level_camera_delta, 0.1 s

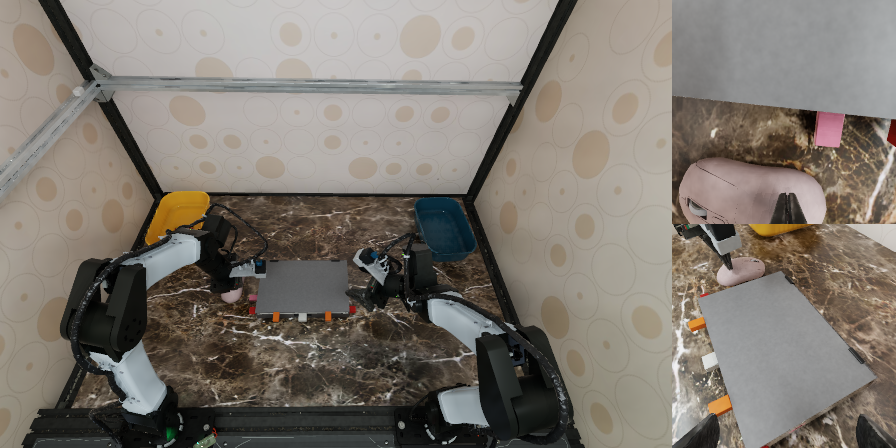R 68 740 435, -79 48 39, 45 1 89, 81. L -256 821 466, 24 96 11, 11 8 -99, 2. Camera 875, 2 76 65, 100 -2 0

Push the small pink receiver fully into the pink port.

R500500500500500500501 L507505477490511493499
